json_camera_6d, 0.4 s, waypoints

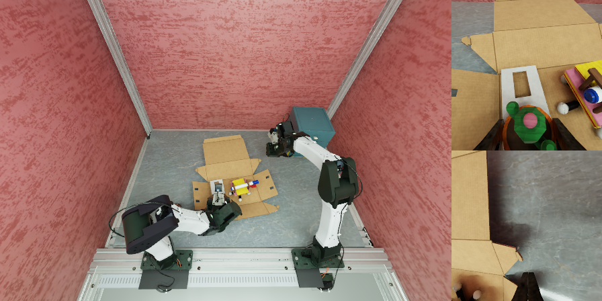R 225 16 972, -32 26 91, 94 3 33, 0. L -32 219 863, -2 -36 93, 100 -1 1, 52. Camera 869, 2 -64 -77
{"right": {"position": [0.225, 0.016, 0.972], "rotation": [-0.058, -0.965, 0.256, 0.944, 0.030, 0.328], "gripper": 0.000}, "left": {"position": [-0.032, 0.219, 0.863], "rotation": [-0.007, -0.934, -0.358, 1.000, -0.012, 0.013], "gripper": 0.052}}

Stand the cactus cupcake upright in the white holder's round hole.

{"right": {"position": [0.225, 0.016, 0.972], "rotation": [-0.057, -0.965, 0.255, 0.944, 0.031, 0.328], "gripper": 0.000}, "left": {"position": [-0.031, 0.228, 0.875], "rotation": [-0.012, -0.932, -0.361, 1.000, -0.017, 0.009], "gripper": 0.049}}
